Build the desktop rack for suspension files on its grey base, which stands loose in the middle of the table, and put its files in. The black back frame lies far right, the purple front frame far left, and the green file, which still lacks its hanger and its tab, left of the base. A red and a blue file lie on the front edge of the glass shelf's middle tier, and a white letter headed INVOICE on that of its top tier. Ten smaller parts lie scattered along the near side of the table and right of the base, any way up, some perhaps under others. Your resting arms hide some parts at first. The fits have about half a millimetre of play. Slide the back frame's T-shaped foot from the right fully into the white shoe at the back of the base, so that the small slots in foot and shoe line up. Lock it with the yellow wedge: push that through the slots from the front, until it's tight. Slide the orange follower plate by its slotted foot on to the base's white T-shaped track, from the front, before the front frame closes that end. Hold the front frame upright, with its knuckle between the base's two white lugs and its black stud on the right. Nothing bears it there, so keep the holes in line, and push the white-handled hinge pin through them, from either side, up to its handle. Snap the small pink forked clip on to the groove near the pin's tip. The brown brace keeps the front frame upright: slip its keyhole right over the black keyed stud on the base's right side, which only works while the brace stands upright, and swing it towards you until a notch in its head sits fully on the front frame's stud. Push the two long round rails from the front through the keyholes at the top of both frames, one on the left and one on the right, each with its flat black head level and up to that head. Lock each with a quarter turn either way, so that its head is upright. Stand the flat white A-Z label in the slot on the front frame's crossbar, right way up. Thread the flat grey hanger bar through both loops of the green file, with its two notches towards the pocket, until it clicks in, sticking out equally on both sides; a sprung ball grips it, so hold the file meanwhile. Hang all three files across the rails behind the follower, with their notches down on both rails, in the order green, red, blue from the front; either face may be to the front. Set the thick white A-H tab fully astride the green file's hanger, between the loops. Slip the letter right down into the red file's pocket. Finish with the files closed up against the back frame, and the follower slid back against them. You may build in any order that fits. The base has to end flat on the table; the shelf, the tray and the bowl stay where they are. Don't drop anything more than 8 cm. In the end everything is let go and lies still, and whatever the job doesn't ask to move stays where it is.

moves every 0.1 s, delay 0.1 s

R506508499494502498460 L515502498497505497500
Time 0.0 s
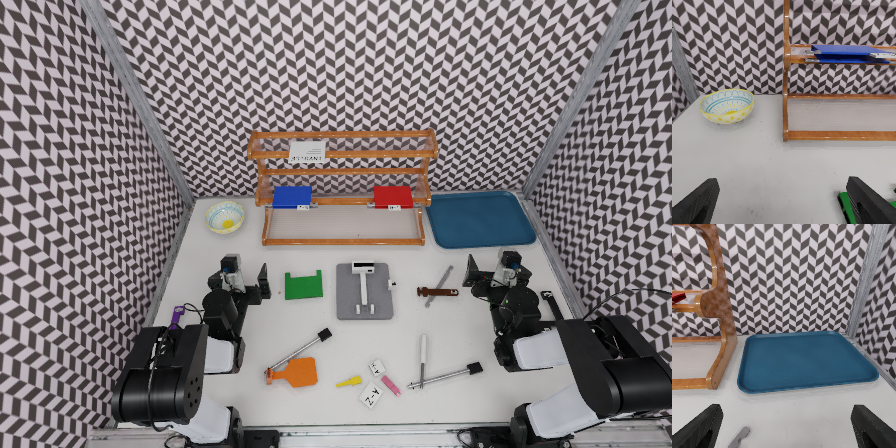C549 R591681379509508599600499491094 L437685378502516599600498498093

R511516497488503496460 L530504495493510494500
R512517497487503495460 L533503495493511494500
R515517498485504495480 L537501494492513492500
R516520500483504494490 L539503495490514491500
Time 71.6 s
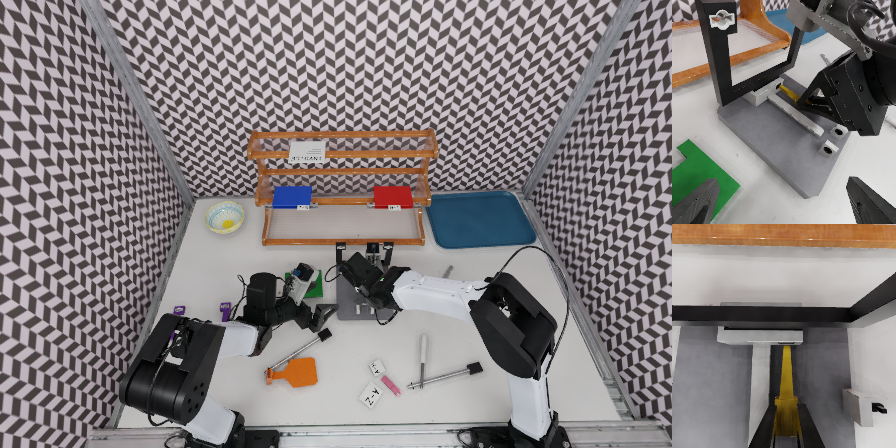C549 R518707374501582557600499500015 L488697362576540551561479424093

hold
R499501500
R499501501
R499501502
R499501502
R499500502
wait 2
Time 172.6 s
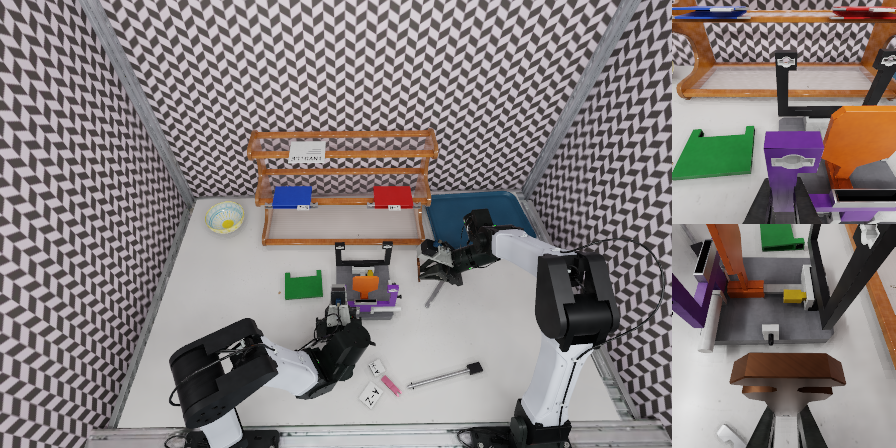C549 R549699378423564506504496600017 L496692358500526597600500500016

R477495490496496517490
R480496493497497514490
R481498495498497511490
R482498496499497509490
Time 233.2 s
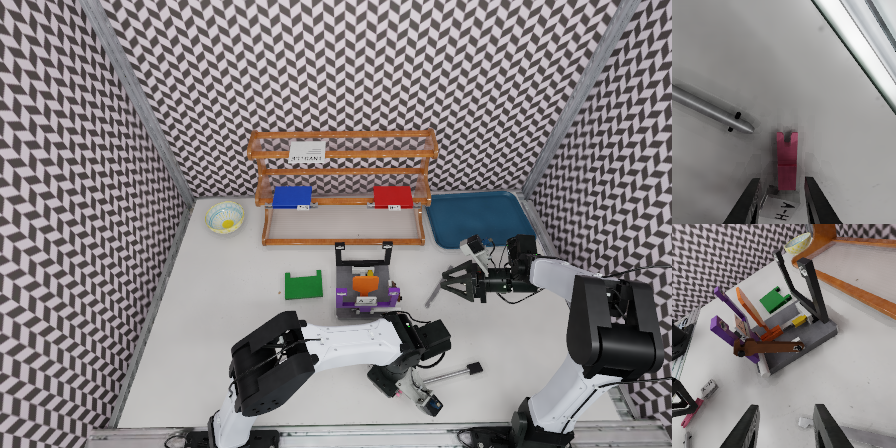C549 R560688367408534520534542584040 L525711314501600501430502429033

L496511500
L497510500
L496509500
L496509500
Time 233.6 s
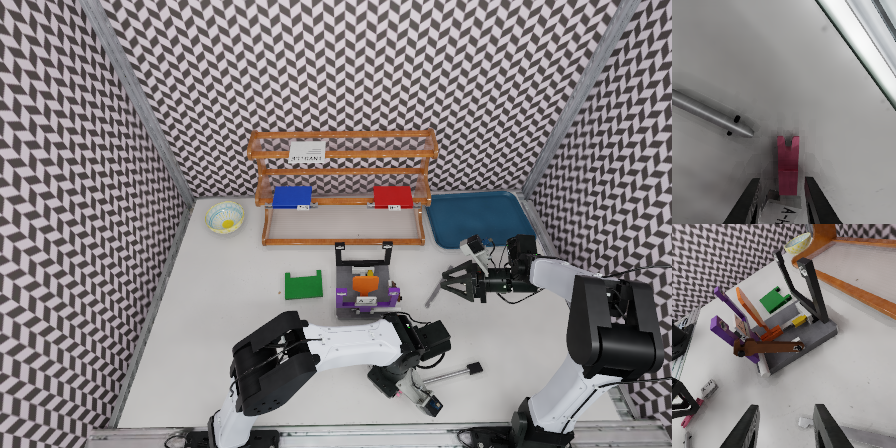C549 R560688367408534520534542584040 L525711314501600501430502429033

L496509499
L497508500
L498504500
hold
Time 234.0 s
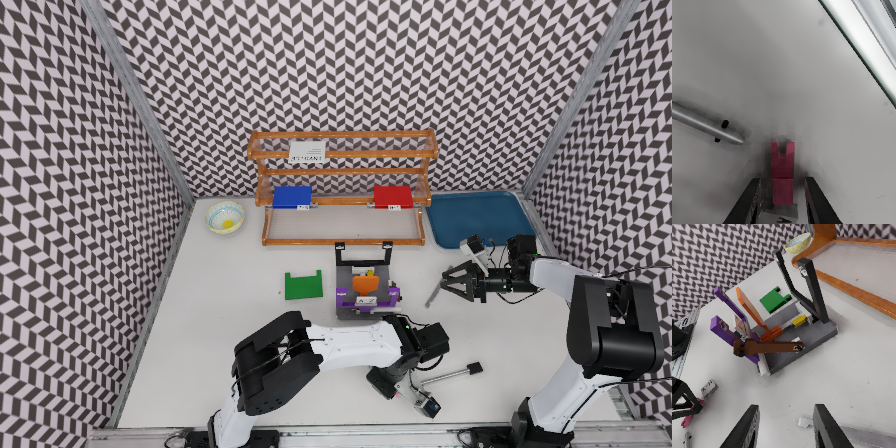C549 R560688367408534520534542584040 L524714313500600501430500429033

hold
hold
hold
L500499501501500500468
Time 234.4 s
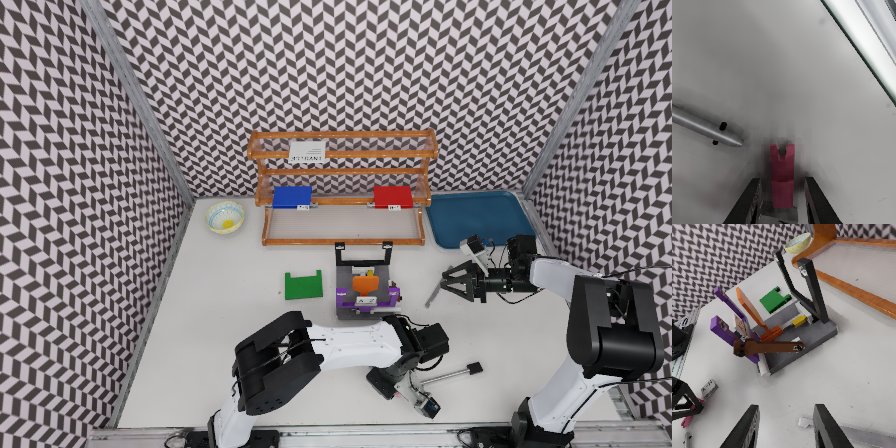C549 R560688367408534520534542584040 L524714313500600501430500429033

L500499501501500500467
L500499501501500500487
L500499501501500500488
L500499501501500500488
L500494500
L500490500500500500490
L500480500
L500470500
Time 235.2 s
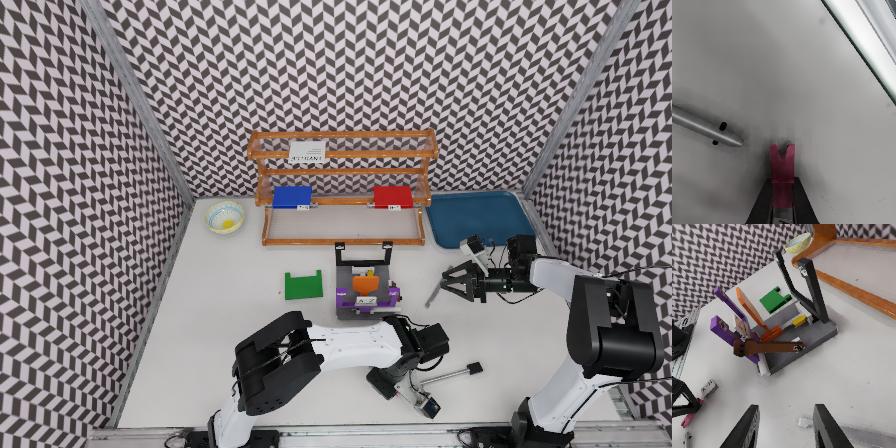C549 R560688367408534520534542584040 L524714313499600501430500429013

L502469503500496498490
L503471505500491497490
L504475507500487498490
L508478508500484498490
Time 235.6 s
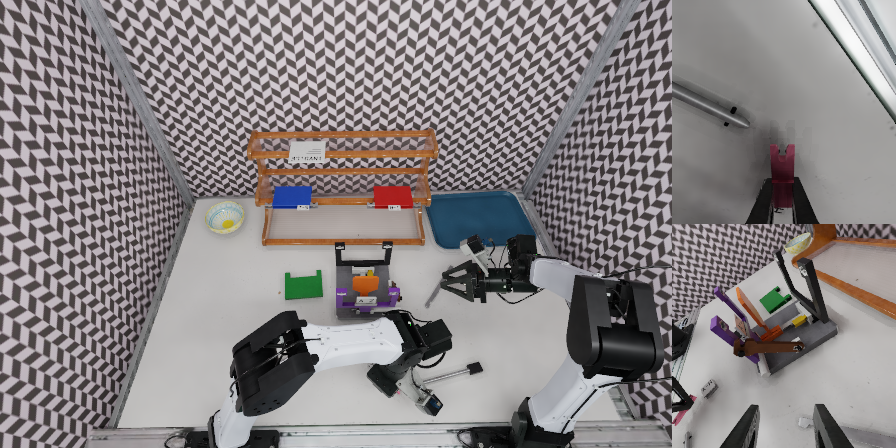C549 R560688367408534520534542584040 L524709313498600500432499427013

L514481514500480498490
L517487518500476498490
L520495522499474500490
L520501523498473501490
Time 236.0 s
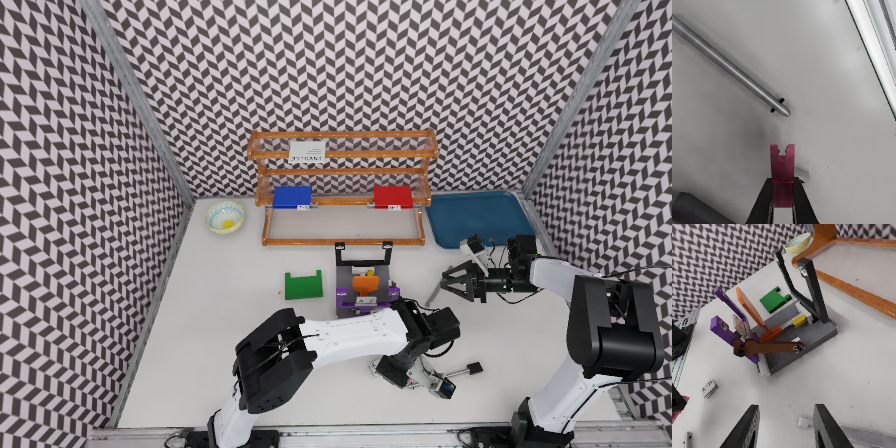C549 R560688367408534520534542584040 L530703318502600502446503416013

L522503524498473501490
L522504523498473501490
L522504521498473500490
L519506519498474500490
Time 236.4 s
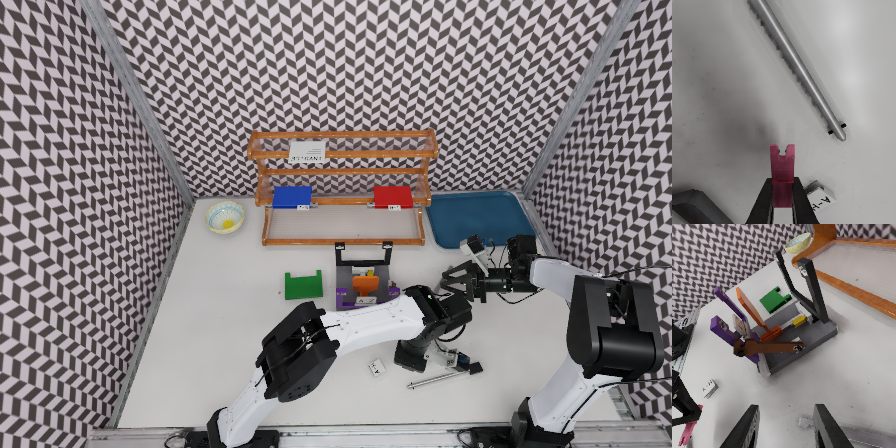C549 R560688367408534520534542584040 L538705325502600502468502405013

L511504513498480501490
L508505510498480501490
L507506509498479501490
L507505508498482500490
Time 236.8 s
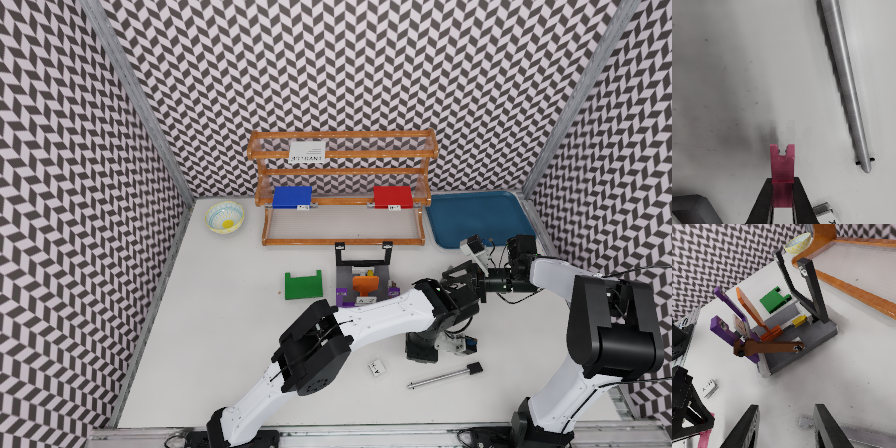C549 R560688367408534520534542584040 L542707329501600502487502401013

L504507506499488500490
L501508503499492500490
L501506502499495500490
L501509502499497500490
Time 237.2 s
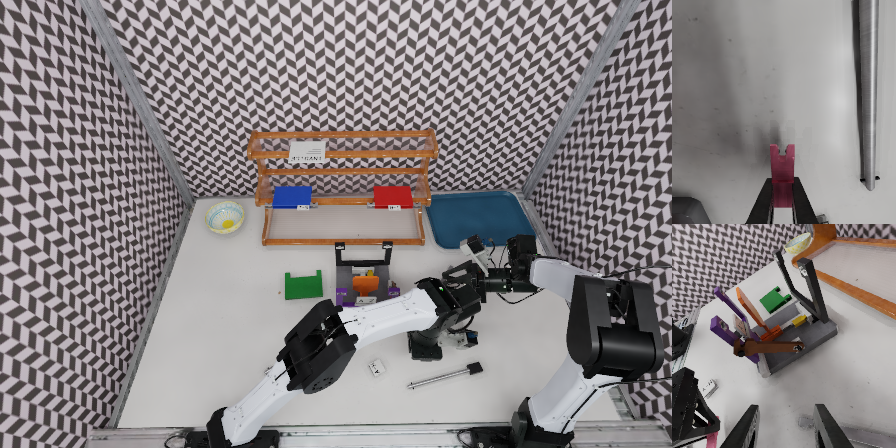C549 R560688367408534520534542584040 L544709330501600501497501400013

L500512502
L500512502
L500512502
L501511502
